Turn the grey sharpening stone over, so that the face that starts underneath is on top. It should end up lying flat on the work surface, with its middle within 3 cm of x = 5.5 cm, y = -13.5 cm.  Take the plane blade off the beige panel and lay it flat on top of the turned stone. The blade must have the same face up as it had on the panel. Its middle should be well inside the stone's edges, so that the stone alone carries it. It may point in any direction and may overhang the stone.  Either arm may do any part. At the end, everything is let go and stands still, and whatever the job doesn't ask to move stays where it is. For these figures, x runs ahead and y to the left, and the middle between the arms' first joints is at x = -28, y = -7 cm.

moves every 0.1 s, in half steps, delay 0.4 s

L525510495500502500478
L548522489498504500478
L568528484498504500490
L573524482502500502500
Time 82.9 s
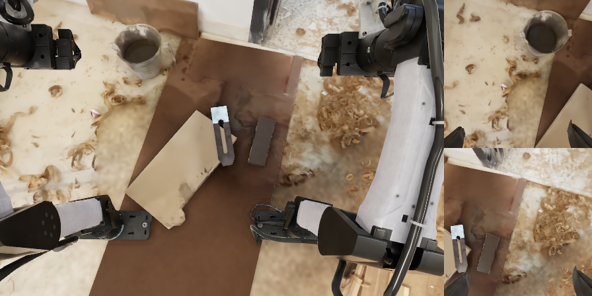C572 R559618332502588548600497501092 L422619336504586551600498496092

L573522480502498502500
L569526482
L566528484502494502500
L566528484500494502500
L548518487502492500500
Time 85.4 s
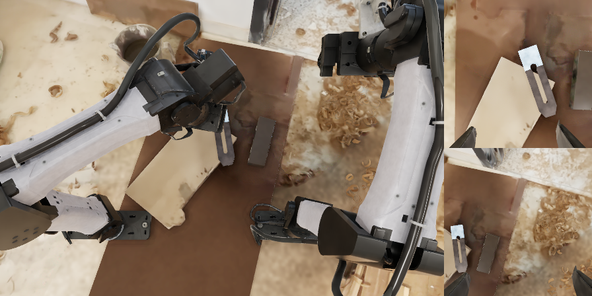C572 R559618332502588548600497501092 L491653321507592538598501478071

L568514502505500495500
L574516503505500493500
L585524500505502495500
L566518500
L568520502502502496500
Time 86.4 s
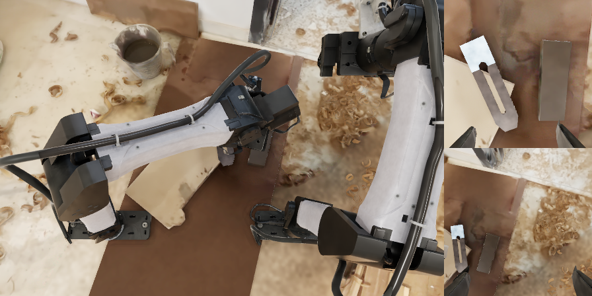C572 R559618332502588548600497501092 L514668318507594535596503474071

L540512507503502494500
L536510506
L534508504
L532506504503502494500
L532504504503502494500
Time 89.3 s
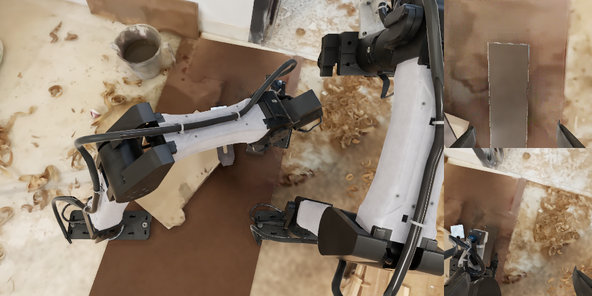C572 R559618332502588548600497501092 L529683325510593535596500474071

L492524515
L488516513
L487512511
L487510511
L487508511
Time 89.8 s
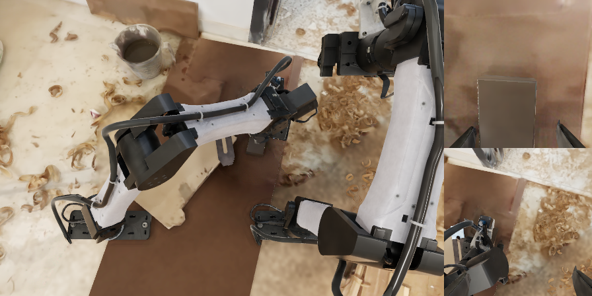C572 R559618332502588548600497501092 L531692333510593535596500474071

L487508511
L487506507
L492506503
L494506497
L494506497498502502460
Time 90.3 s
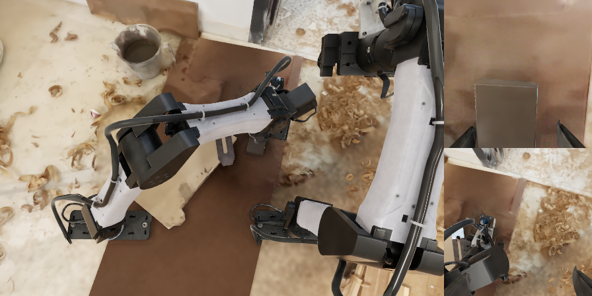C572 R559618332502588548600497501092 L531693334509593535596500473071

L494506497498500502460
L494506497498500502460
L495504495498500500460
L496504496498500500460
L495506495498500502460
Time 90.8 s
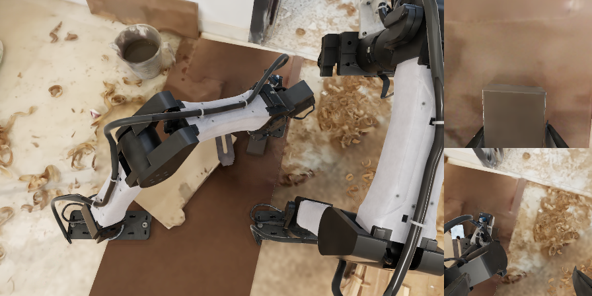C572 R559618332502588548600497501092 L530693335509593535596501473048

L494484497
L492462497
R484510500498500514478 L492442499497498488490
R466520502497498526478 L493422505497496471490
R447530502497496540490 L489406507497494457490
R435530505498496548500 L494388513500494446490
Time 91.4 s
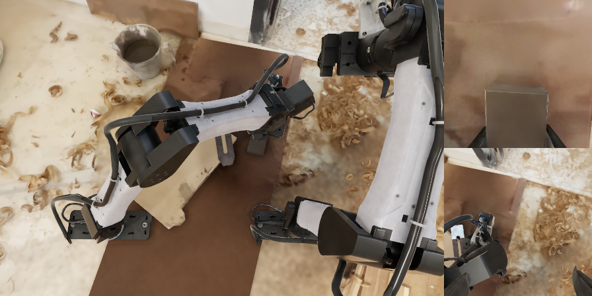C572 R559618332502588548600497501092 L529693334509593534596501473047

R429526504502498555500 L496382514501494442490
R425520503503498557500 L493386509501496442490
R423518501503498559500 L487396507499496443490
R423518501501498561500 L483402506497496443490
R423518501501498561500 L481404506495496441490
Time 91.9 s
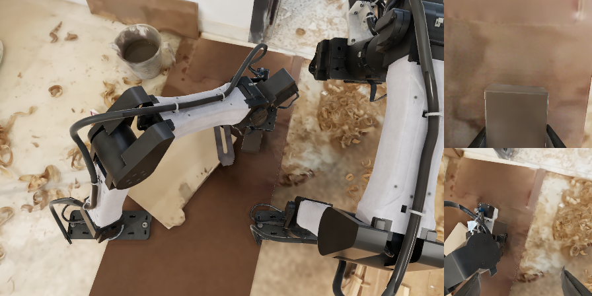C572 R552626333484589543599517502071 L524686336526591531595480478047

R423516501499498560500 L481404508495496439490
R424512499499496560500 L479406506495496439490
R422512497499496560500 L479408506495498439490
R422512495499496562500 L477412503493498439490
R418510493497494562500 L475412503493500439490
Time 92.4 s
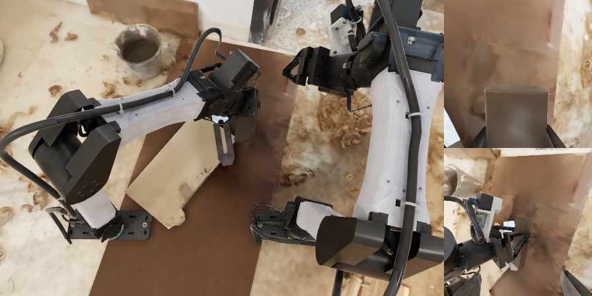C572 R540635333455579542587549501071 L517677340552579532585451483047

R421508491495494562500 L474416501493500439490
R421508489493494562500 L472416501493502439490
R427506485491494557500 L470418499493502439490
R434504482488492555500 L470420499491504439490
R444500481486492549500 L470424497491506443490
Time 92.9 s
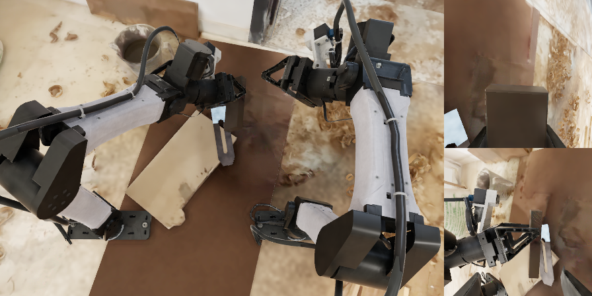C572 R530642335434562542569572502071 L509672345572561534567427489047

R450500480485492545500 L470430495490506445490
R454500481485494539500 L475440493490506450490
R458500481484494534500 L477454491485508454490
R464502482482494532500 L479468493483508460490
R468504482483494528500 L476476495480508463490
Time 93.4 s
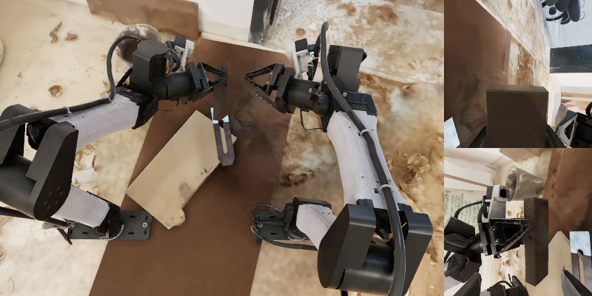C572 R520648336418539542545589504071 L499665350586533538539408492047

R470508484481494526500 L478476495482506466490
R471512487481492524500 L478476497484506468490
R473514487479494522500 L489482495482506478490
R475516487481494522500 L497486494483506488490
R475514489484494520500 L503482494491506493490
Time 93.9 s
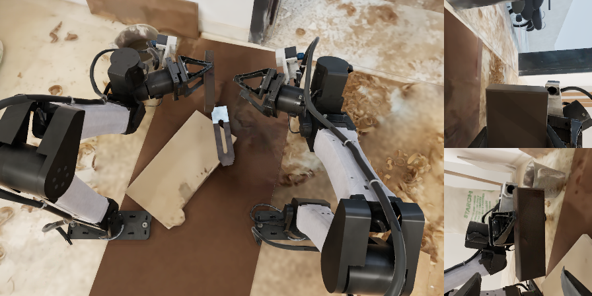C572 R514649336411522541527596506071 L492659352592506539510401491047

R477518491480494518500 L504478496499504494490
R483514490480494514500 L504478498
R485510492484496512500 L502478500
R483508494490496513500 L502482500
R485510494491496511500 L502482500
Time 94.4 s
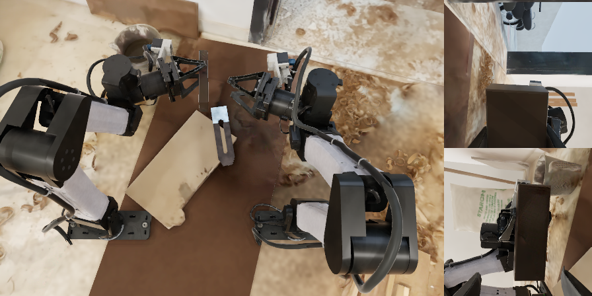C572 R510651336408512539515599504071 L491660351593502537502400499047

R484516496487496511500 L502484502
R484512496489498511500 L502484502
R484510496489498509500 L502486502
R490510497489498507500 L502486502
R494504499494500503500 L502488502
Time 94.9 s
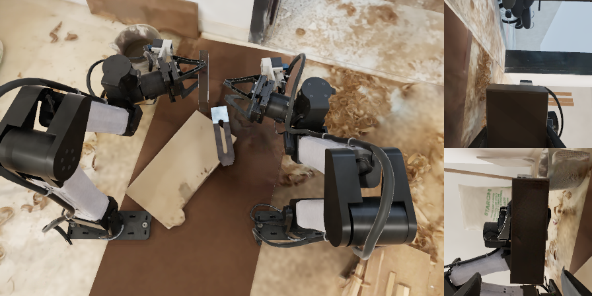C572 R508652335407507537508600501071 L491659351593501536501400501047

R496502500 L502488502
R496502500 L502488502
L502490502
L502494502
hold
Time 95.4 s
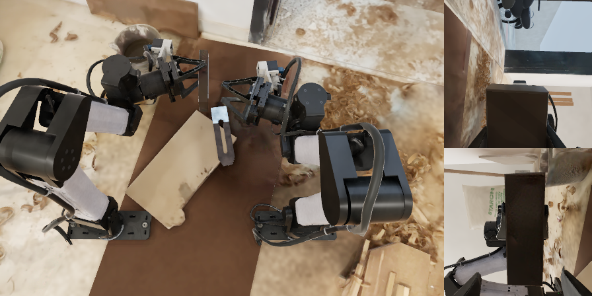C572 R506654335406504535503600498071 L491659351593500536500400500047

hold
hold
R481498506
R464498512500498500500
R454498519
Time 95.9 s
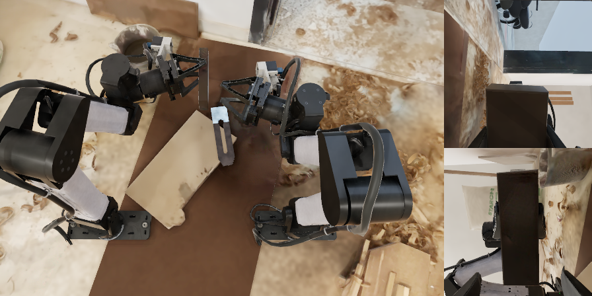C572 R506654335406504535503600497071 L491658351593500536500400499047

R454492529
R462486532506504501500
R468484533506504501500
R479486528506504501500
R483486524506504501500
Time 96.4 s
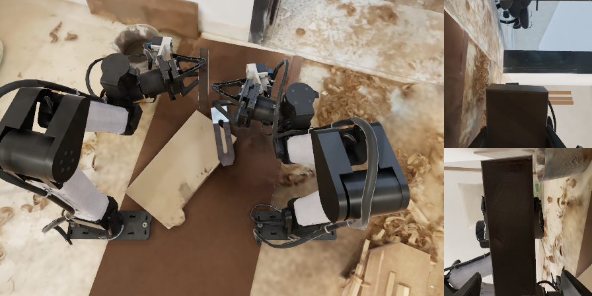C572 R498656334405505532504600495071 L491657351593499536500400499047

R490488519
R494486517
R496486516
R496486516
R496486514504500500460
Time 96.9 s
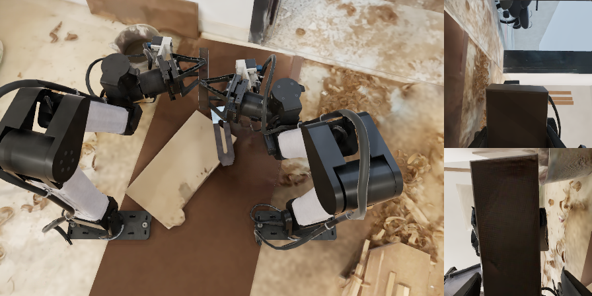C572 R494656337406506533504600495071 L491657351593499536500400498047

R496488514504500500460
R499492508502500500460
R500498504500500500460
R500498504500500500460
R500498504500500500460
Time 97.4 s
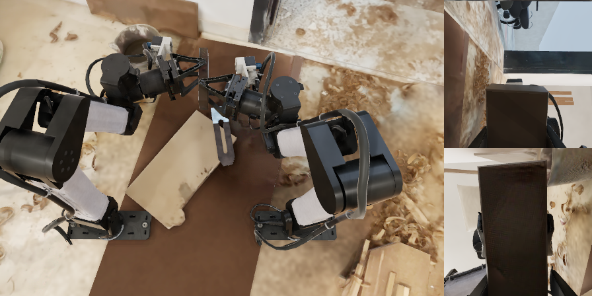C572 R493654338406505534504600497046 L491658352593500537500400498047

L500500498498502500522
L500500496498502500522
L500500496498502500519
R500488500506500503490 L500506496
R500488500506500503490 L500506496
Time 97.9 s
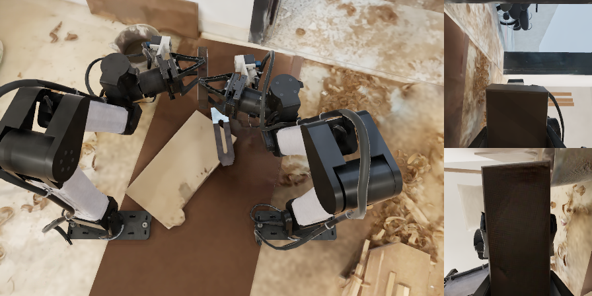C572 R493654338406505533504600497046 L491657352593499537500400498048

R500490500 L500506496
R516494498506498497490 L477508487496500502500
R535496496507498493490 L454508477496500504500
R537496494508496487490 L455510475495498509500
R539494496512496483490 L462508478498498514500
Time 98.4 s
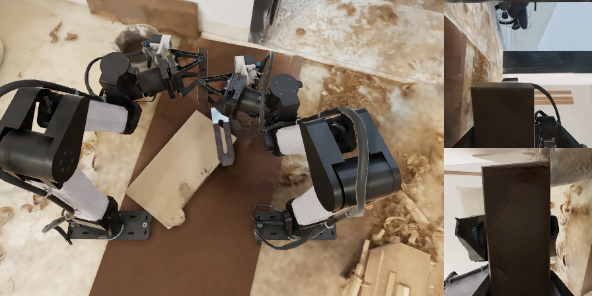C572 R493655339406505534504600495046 L491656352593499536500400497067

R529486495520492482490 L476510479504500519500
R523472495530486483490 L478518481504500521500
R521468494532486484490 L480516486507498523500
R521472492532484484490 L481508488511498523500
R521472492532484484490 L483500492515498524500
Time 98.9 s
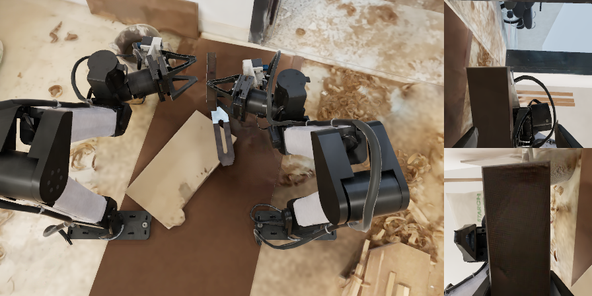C572 R499659339407517534513598487046 L485656348593506536505400503068

R521470492534484484490 L482498496517496524500
R521470494534484484490 L484500496517496528500
R521468494534482484490 L487506494514496532500
R522470499534482484490 L497508492516496538500
R524470499536482484490 L505510489515496542500
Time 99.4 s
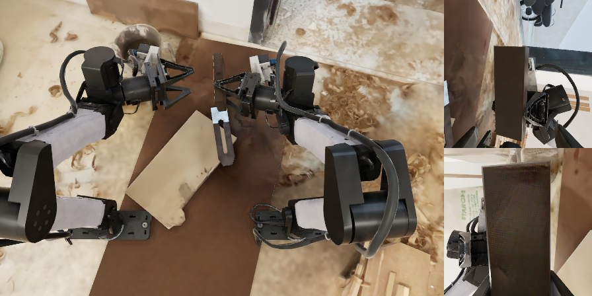C572 R504660339409528530527596490046 L483658342592520534518402508068

R528472501537480480490 L516516486513498548500
R530476503535480478490 L517522490512496552500
R537482510537480472490 L519526496512494554500
R543492513536478468490 L518530500510492555500
R549502514535478462490 L516534504508492555500
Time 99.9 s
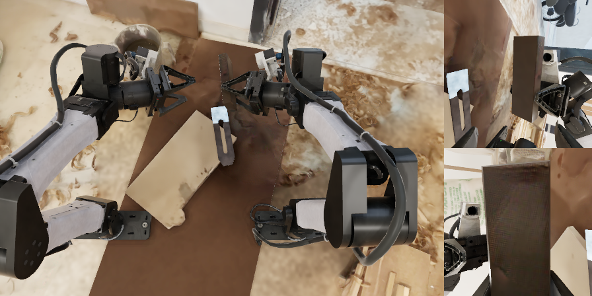C572 R508660339412539526539592495046 L482658337587537534536407509068

R550504518537476460490 L513536506505490557500
R552506518535476458490 L513544508503490557500
R554510518531476457490 L513550508501490559500
R554514516527478457490 L509554509501488559500
R554516516525480459490 L509552509501488559500
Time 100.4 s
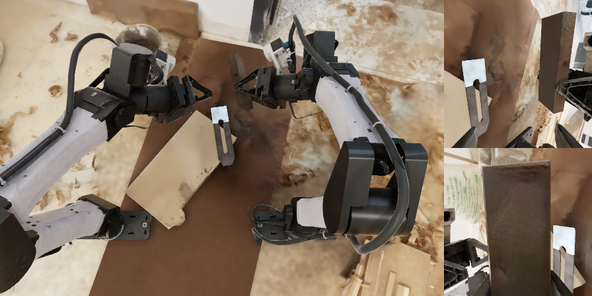C572 R517659340422559522562578510046 L489659331570563533565425506068

R555518514521480458490 L507552511499486558500
R555520512519482458490 L507552513499486556500
R553522512517482458490 L504552515501486557500
R553524512515482455490 L503554512501488557500
R553526514515484455490 L501554512503488557500
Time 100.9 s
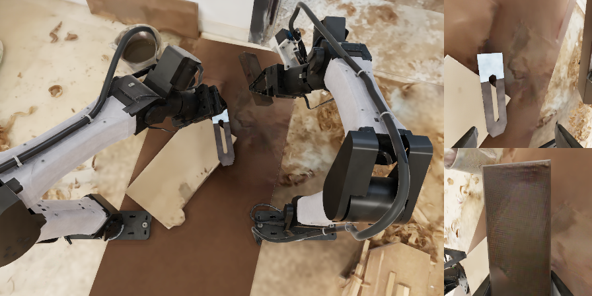C572 R526662342439575524579556527046 L495665328548582531585448507068

R551528514515484455490 L501554512504490555500
R547530513513486457490 L498558514505490547500
R538534504508486463490 L498558514506492539500
R527538495504486468490 L493554511504492533500
R514534487498490482490 L491540509503494525500
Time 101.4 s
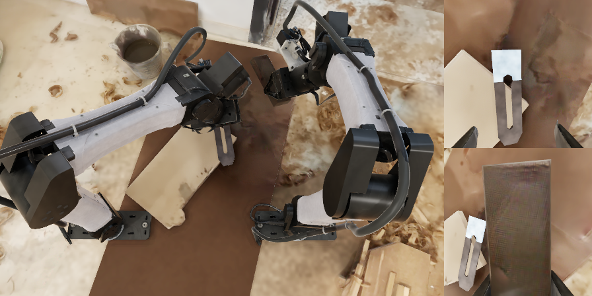C572 R537667346465589529589522540046 L500672327514595529598482510068

R506534483497492490490 L489534507504496517500
R502530486497494494490 L489534505502496514500
R498532484496494496490 L490540503503498512500
R498530486496494498490 L490544503501498512500
R496530485496496500490 L486548498500498514500
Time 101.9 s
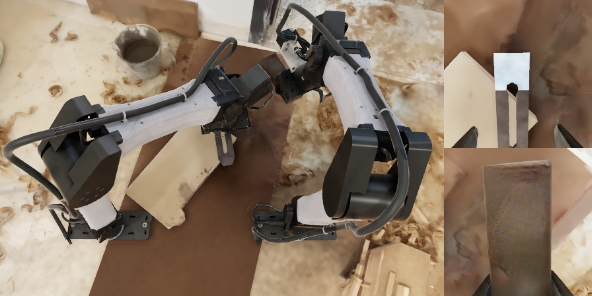C572 R543671348481592534589502546046 L502678328501596530599495512068

R496530485494496499490 L481554494498498516500
R496530485494496499490 L479556493498498518500
R494526485494496501490 L477552491498498518500
R492522483494496501490 L477546491498498518500
R490520483494496503490 L477540491498500516500
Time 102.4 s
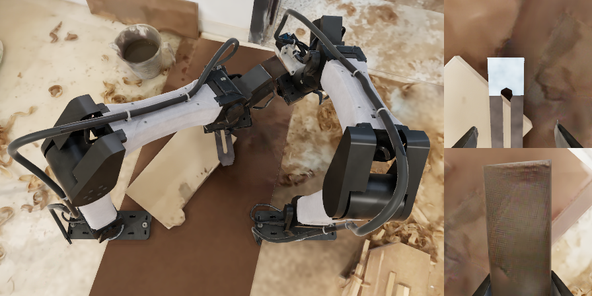C572 R544674349485593535588496547046 L503680329503595532599493513068

R490518483494496503490 L475540493498500516500
R490518485496496504490 L475540493498500516500
R490518485496496504490 L475538493498498516500
R491512487496496504490 L481530494498500514500
R493506493 L488518497499500508500
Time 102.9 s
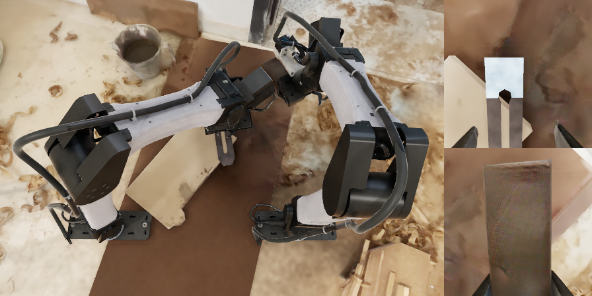C572 R545675349487593535588495547046 L503681329502595532599493513068

R494502497 L494508499
R494502497 L498502500
R496502498
hold
hold
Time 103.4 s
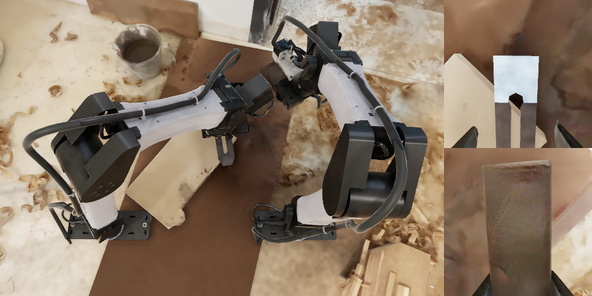C572 R544677347486593533587496549046 L501686328496595531599500513068

hold
hold
hold
L500508500
L500516502
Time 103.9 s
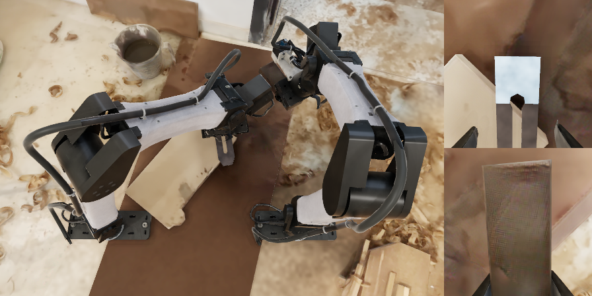C572 R544677347484593533587497549046 L501686328495595531599500513068

L500520502
L498518502
L498516502
L498516502
L498518504
L498514504
L498508504
L498506504
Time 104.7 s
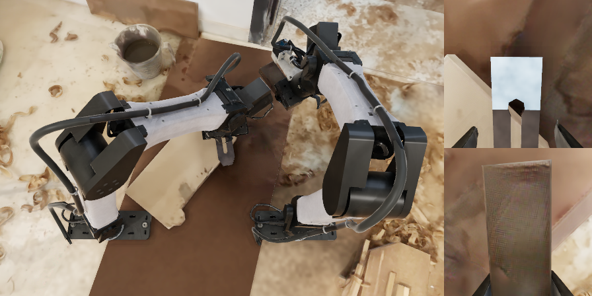C572 R544677347484593533587497549046 L501689329496595531599500513068

L496506502
L496506504
L498506502
L498506502
L498506504
L496506502
L496506502500502500460
L498506502500502500460
L498504500498502500460
L498504500498502500460
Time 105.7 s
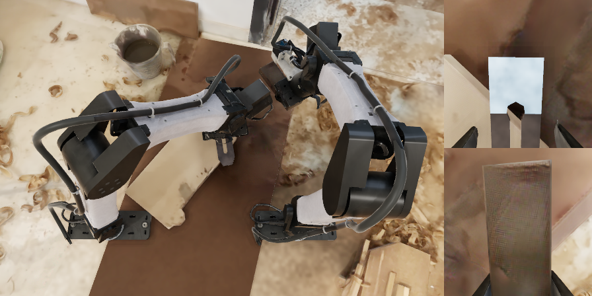C572 R544677347484593532587497549046 L501690329495595531599500513068

L498502500498502500460
L498502500498502500460
L498474500
L498446500
L482434502498500498490
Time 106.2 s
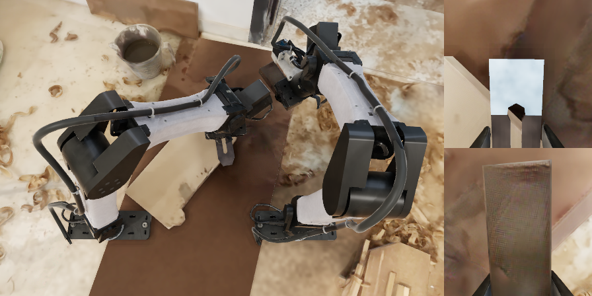C572 R544677347484593532587497549046 L500690329495595532599501513044

L477424511505496489490
R478500495 L458424513508492485490
R455500491 L432434512507486489490
R455498493 L433458504503488494490
R446494496504506500490 L431472502500486496490
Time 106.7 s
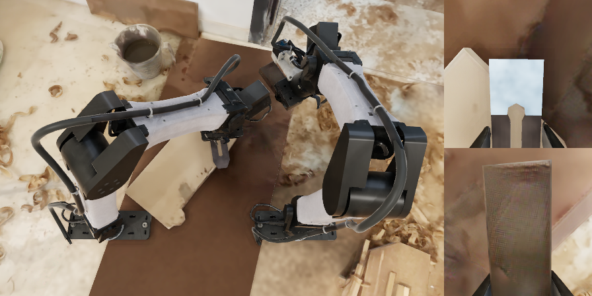C572 R544677347484593532587497549046 L497688327490595528599507513044

R440490497506508501490 L426476499502486496490
R438490497506508501490 L429474502503486494490
R434490496508510501490 L435474503505488493490
R434492500510512499490 L441476503505488495490
R432494498508510499490 L443480501505490495490
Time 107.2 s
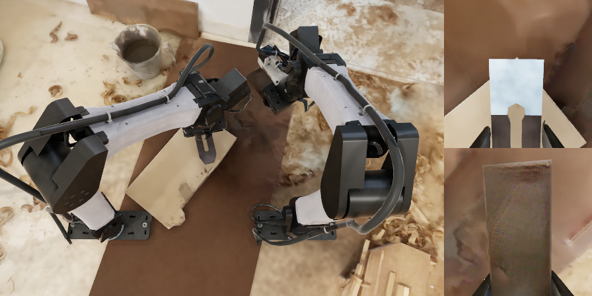C572 R534680344483594528585499552046 L485682327490595529597504523044

R444502499508512499490 L455480505505492495490
R457508503508512499490 L463480506505494495490
R470516502506512499490 L471480507505496495490
R475516503504512498490 L475482505505496495490
R485512506502510498490 L481482506505498495490
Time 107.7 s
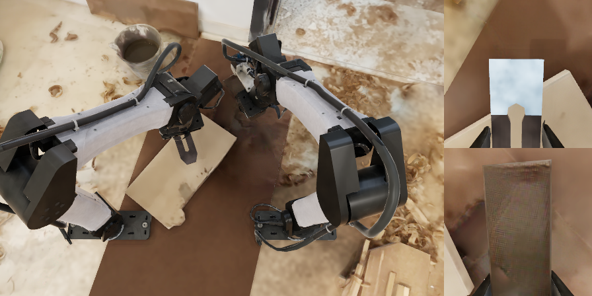C572 R517682341483594529584499554046 L471681325486595527594504533044

R491512509504508496490 L489482505505500493490
R495512511506508497490 L495482505505500493490
R497512510504506496490 L499482506505502493490
R497514508504506498490 L499482508505502495490
R497512510504506498490 L499482508505502495490
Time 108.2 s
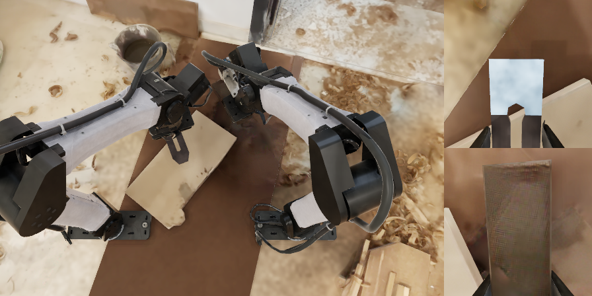C572 R511685340483594530586499551046 L466681325485595527593504536044

R497512508504504498490 L499486506505500495490
R497508508504504498490 L502490504
R499502508506504499490 L502496502
R499498508506504499490
R501496510506504499490
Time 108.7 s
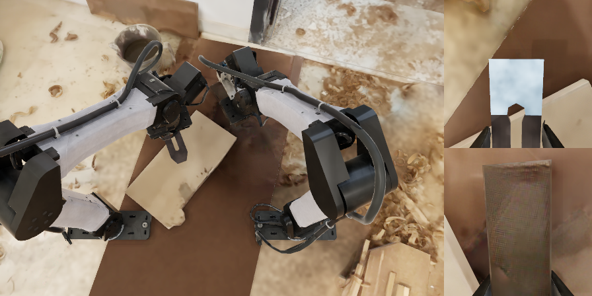C572 R510688340483594530586499551046 L466679326487595528593502536044

R501494512506504499490
R501492512506504499490
R501494508504504498490
R499494508
R499494506
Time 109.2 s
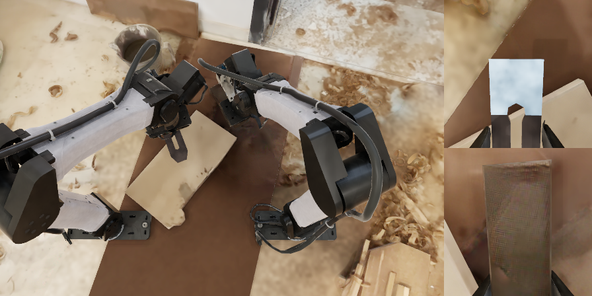C572 R510690339483594530586499550046 L466679326488595529593501536044

R499494506
R500496504
R498496504
R498496504
R498496504
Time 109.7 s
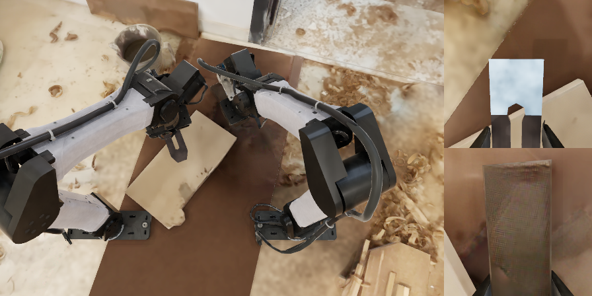C572 R511690340485594531587498549046 L466679326488595529593501536044

R498496502
R498496504
R498496504
R500496502
R500496504
R498496502
R498496504
R498496502
R498496502
R500496502
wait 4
R500508500
R500516500
R500522500
R503530492
R506538487495500495490
R508546483493500495490
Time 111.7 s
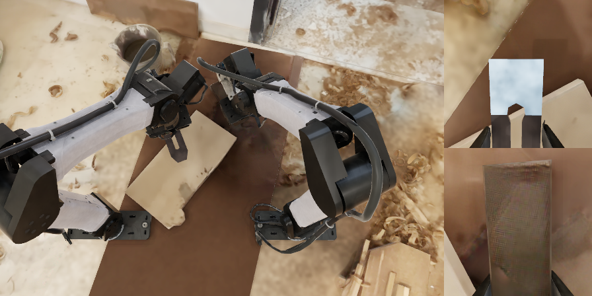C572 R510689341484593533587497549046 L466679326488595529593501536044

R511552477491500495490
R513548473489500495490
R513542473489500495490
R513534477491500495490
R513534477491500495490
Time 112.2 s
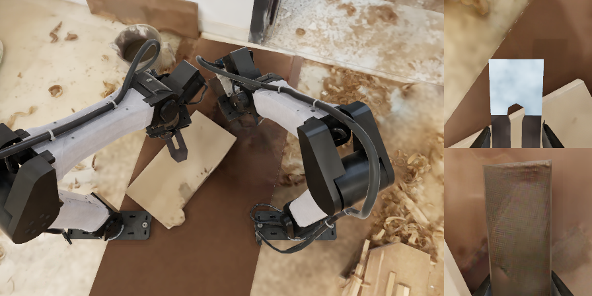C572 R509690344482591537587497549046 L466679326488595529593501536044

R513534477491500495490
R513534477491500495490
R510528481493500495490
R505516489
R503508494
R503508494
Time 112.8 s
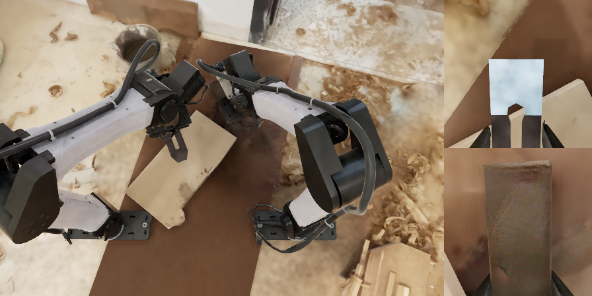C572 R510693342484593534587497549046 L466679326488595529593501536044

R502502496
R500498500500500500490
R500498500500500500519
R500498500500500500519
R500498500500500500517
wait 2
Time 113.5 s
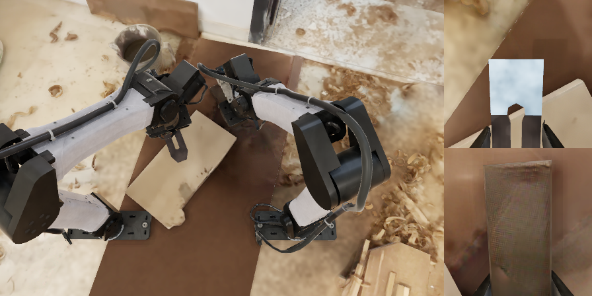C572 R510694341484593533587497549047 L466679326488595529593501536044

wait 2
R504472498
R510446499
R522420505
R528402517509500505500
R528416519509500505500
R537426514507498505500
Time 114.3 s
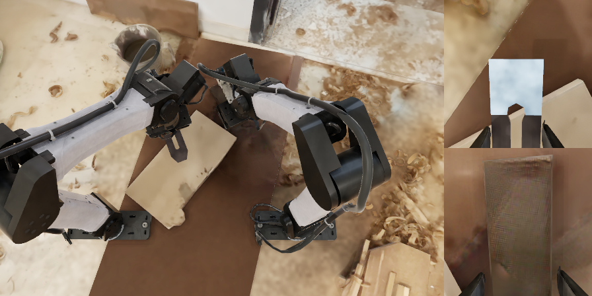C572 R511693338486595529587498549064 L466679326488595529593501536044

R547432508505496505500
R547434508505496505500
R551432510507494505500
R556436506507492505500
R554444504507492505500
